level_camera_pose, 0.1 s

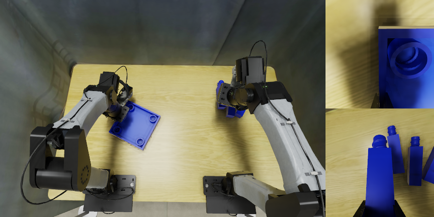R 226 624 266, -6 93 37, 97 14 -21, 29. L -185 754 235, 2 100 4, 89 0 -45, 6. Camera 781, 0 94 33, 100 0 0
R556656317494593537597514479029 L454688309502600504589500455006

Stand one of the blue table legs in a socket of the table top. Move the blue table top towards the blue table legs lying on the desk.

R556656317495593537597514479000 L456686308500600501591500458000
